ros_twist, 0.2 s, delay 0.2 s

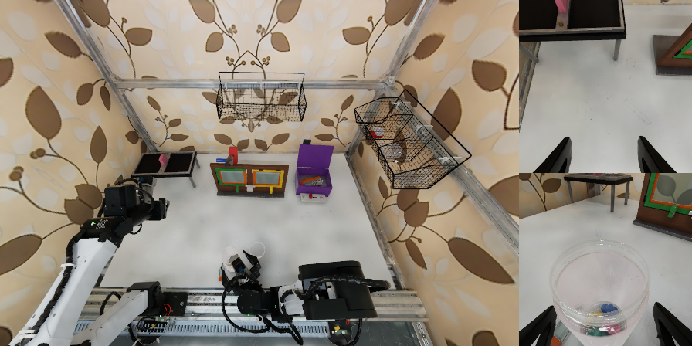R 122 41 68, 76 59 -26, 61 -79 1, 90. L 288 317 199, 70 0 -72, -1 -100 0, 59. Camera -55 -54 801, 63 0 -78, 0 -100 0

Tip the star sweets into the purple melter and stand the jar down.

right_twist: {linear: {x: 0.000, y: 0.003, z: 0.000}, angular: {x: 0.00, y: 0.00, z: 0.00}}
right_gripper: {position: 0.085}
left_twist: {linear: {x: 0.000, y: 0.000, z: 0.000}, angular: {x: 0.00, y: 0.00, z: 0.00}}
left_gripper: {position: 0.060}
